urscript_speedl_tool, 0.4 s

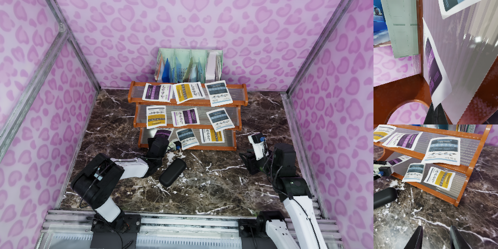R 230 770 338, -45 58 68, 88 14 46, 34. L -153 908 475, -10 52 85, 6 86 -51, 0. Camera 973, -1 85 53, 100 1 0

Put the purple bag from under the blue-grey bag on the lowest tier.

speedl(in_tool([0.000, 0.000, 0.000, 0.00, 0.00, 0.00]), a=5) # right
rq_move(158) # right
speedl(in_tool([-0.002, 0.000, 0.001, 0.00, 0.00, 0.00]), a=5) # left
rq_move(255) # left
